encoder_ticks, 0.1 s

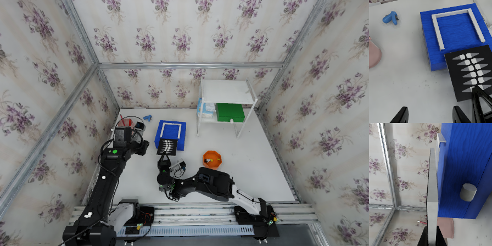R joints 75 141 80 63 72 85, 286 160 105, 100 6 1, 2 -5 -100, 6. L joints -1 60 56 -43 12 12, 295 263 214, 67 -22 -71, -31 -95 0, 48. Camera -119 65 882, 63 -2 -77, -1 -100 1
2905,3650,2960,2762,2867,3015,6,2036,2731,2683,1559,2180,2181,48

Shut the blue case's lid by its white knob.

2900,3652,2961,2746,2868,3058,0,2036,2732,2683,1559,2180,2181,48
